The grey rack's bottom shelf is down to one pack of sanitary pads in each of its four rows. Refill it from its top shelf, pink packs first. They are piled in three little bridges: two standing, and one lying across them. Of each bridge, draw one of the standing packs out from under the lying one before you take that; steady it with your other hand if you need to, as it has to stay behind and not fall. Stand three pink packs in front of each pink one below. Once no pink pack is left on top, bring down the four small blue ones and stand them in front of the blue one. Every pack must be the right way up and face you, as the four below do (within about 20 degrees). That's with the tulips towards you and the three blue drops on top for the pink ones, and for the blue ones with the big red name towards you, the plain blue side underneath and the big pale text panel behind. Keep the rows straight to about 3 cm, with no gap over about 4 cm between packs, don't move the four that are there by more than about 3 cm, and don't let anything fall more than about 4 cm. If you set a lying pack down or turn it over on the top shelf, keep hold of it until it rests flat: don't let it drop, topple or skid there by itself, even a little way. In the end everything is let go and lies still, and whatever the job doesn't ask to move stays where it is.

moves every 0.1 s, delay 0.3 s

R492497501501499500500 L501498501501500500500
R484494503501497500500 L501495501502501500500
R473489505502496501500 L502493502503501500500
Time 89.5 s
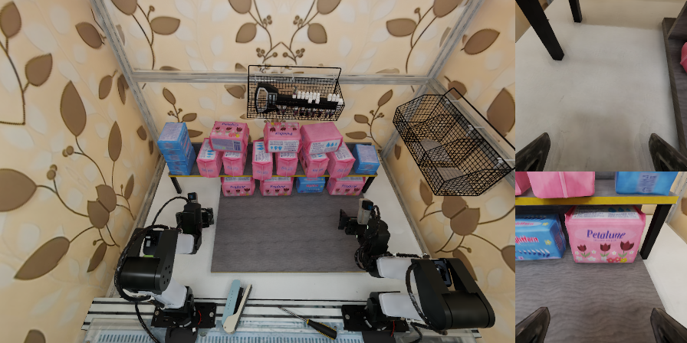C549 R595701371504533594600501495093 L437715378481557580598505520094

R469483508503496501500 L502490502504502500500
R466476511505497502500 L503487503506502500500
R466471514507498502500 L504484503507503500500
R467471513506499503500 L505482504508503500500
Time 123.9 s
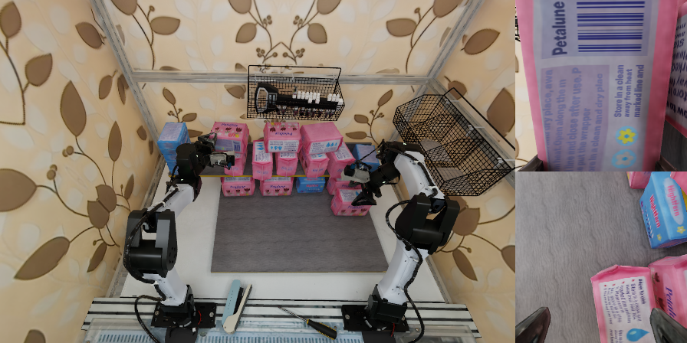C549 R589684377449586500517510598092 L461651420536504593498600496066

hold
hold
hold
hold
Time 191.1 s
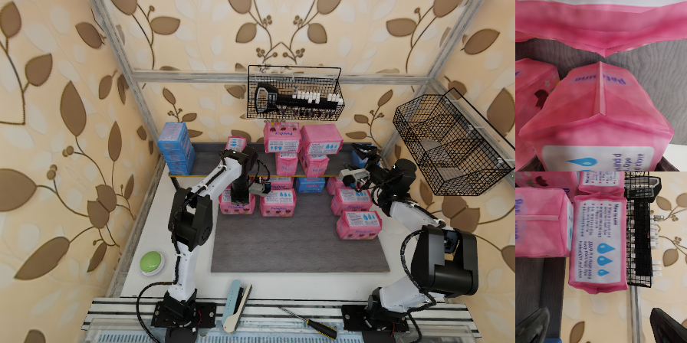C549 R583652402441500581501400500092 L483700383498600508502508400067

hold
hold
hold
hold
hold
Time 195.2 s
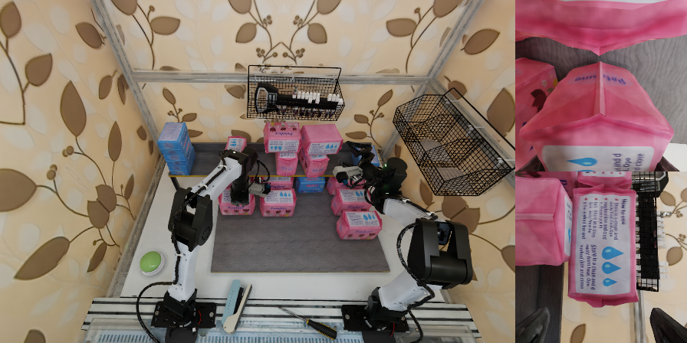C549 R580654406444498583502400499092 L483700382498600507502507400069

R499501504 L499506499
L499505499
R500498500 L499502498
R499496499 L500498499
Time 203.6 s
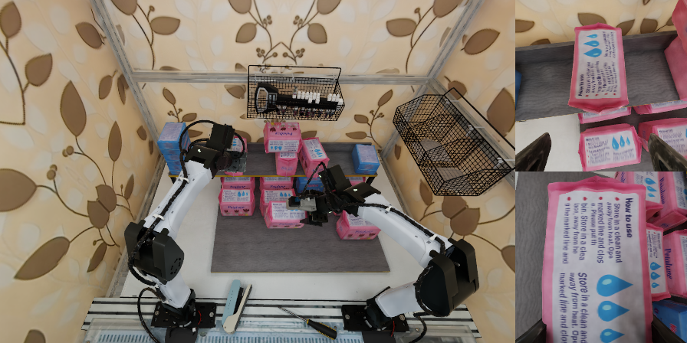C549 R535684357445581518500478598070 L476656397508573568599500488092

R493525490484499500490 L502501502
R494523491486499500490 L502501502
R494521492488498500490 L502502502
R495518491489498500490 L502503501
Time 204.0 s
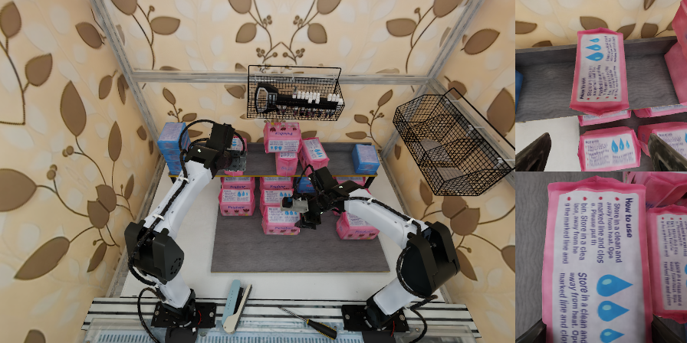C549 R534692357447584510502490599070 L476655397508572569599499489092

R496517492489498500490 L501504502
R497517492489498500490 L501504502
R498519492489498500490 L501505502
R498519491490498500490 L502505502
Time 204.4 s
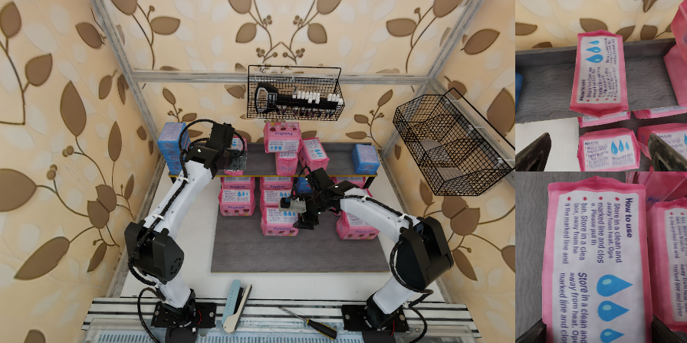C549 R533695358447584508502492600070 L476655398508572569599499489092

R498517489490498500490 L502505502
R499516488490498500490 L501505502
R500516486489498500490 L501505502
R500516486488498499490 L501505502
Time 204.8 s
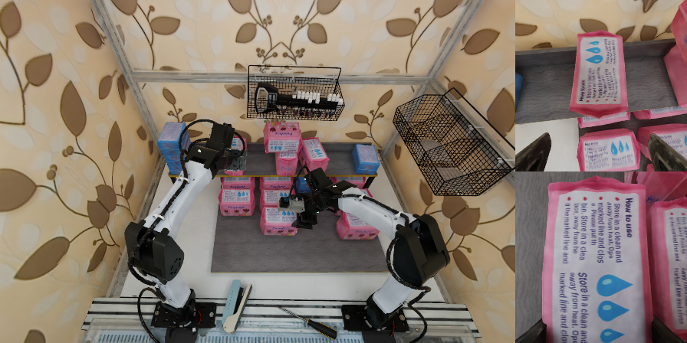C549 R532696360446584508502491600070 L476655398508571569599499489092

R501517485488498499490 L501505501
R501517485488498499490 L501504501
R502514486490498499490 L501502501
R502508488492499499490
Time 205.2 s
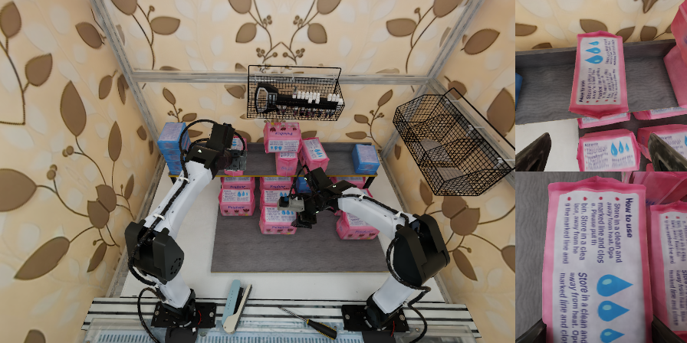C549 R531697360446584508502492600070 L476656398508571570599499490092

R502504492495499499490
R502502495
R501502498
hold
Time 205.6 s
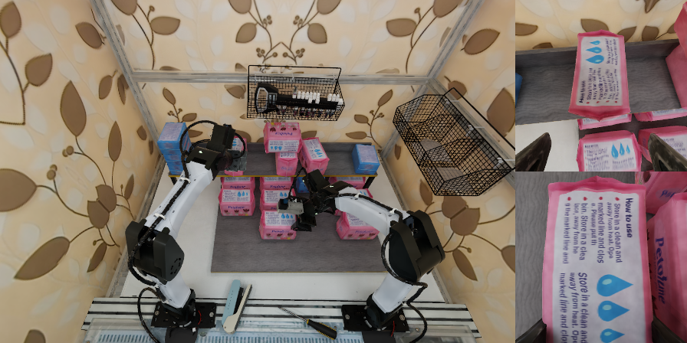C549 R531699357446584501501499600070 L476656398507571570600499490092

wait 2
L500505502
L500510506
L500514511
L501515515
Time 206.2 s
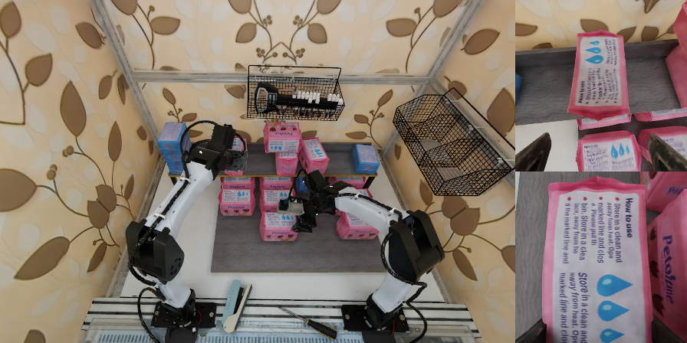C549 R532700356446584499501501600070 L476657398507571570600499490092

L501516518
L501515519
L501510514
L500508513
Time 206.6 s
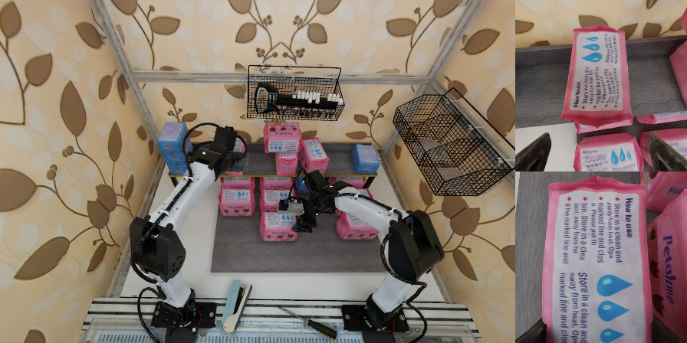C549 R532700356446584499501501600070 L477661401507572569600500490092

L499506512
L498506513
L497507512
L497506511
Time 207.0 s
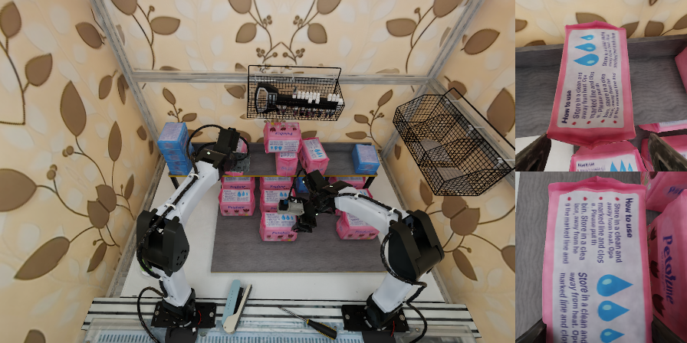C549 R532700356446584499501501600070 L478665404507572569600500490092

L497504510
L498503510
L498504510
L498502508
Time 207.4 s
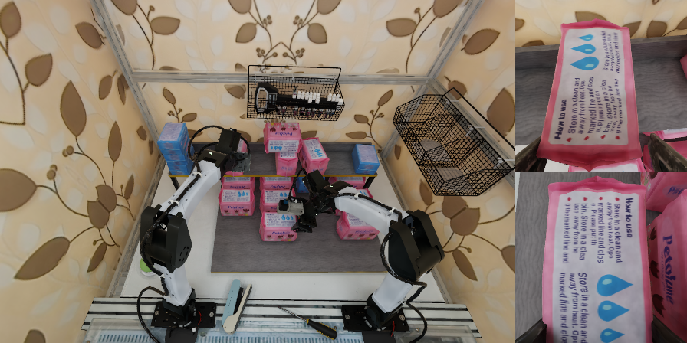C549 R532700356446584499501501600070 L479668407507572569600500491092

L497500506
L497497504
L497496504
L497497504
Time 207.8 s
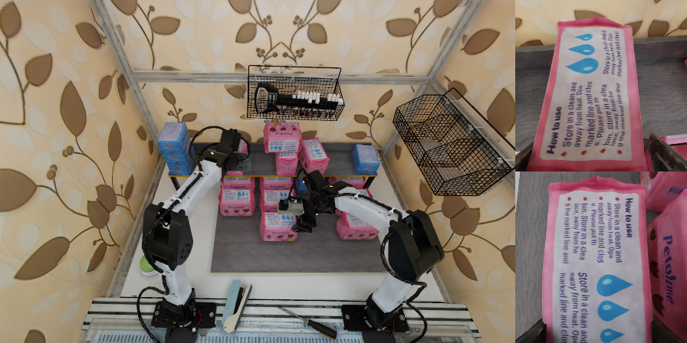C549 R532700356446584499501501600070 L479670409507572569600500491092

L497497504
L498497503
L499497502
L501497502
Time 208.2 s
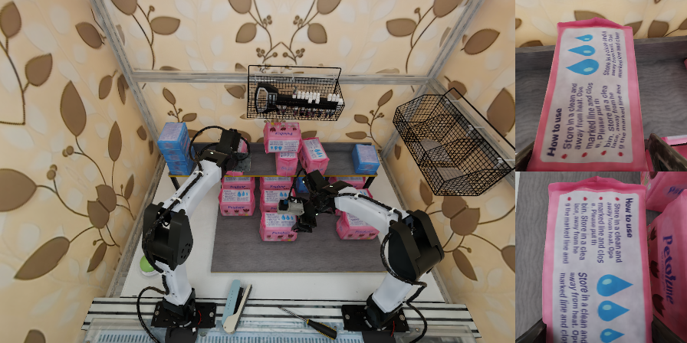C549 R532700356446584499501501600070 L478670409507572569600499491092

L501497502
L501497502
L500497501
L500497500
